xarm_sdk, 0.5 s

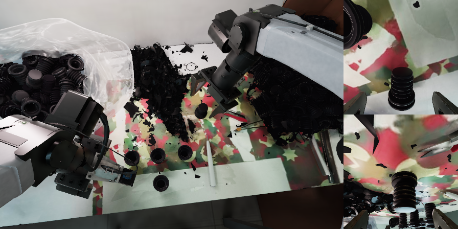R 379 -80 57, -21 38 -90, -85 -52 -2, 79. L 236 207 43, 3 -1 -100, -93 36 -3, 80. Camera 148 48 541, 39 -7 -92, -9 -100 4
right.set_servo_cartesian([379.1, -80.3, 56.8, -178.8, 25.7, -58.2])
right.set_gripper_position(731)
left.set_servo_cartesian([235.6, 206.7, 42.8, -178.4, -0.1, -111.0])
left.set_gripper_position(737)

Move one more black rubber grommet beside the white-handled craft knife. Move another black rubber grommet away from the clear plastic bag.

right.set_servo_cartesian([373.1, -82.1, 31.7, -180.2, 25.9, -58.4])
right.set_gripper_position(586)
left.set_servo_cartesian([233.0, 206.3, 21.8, -180.2, 0.3, -111.2])
left.set_gripper_position(587)
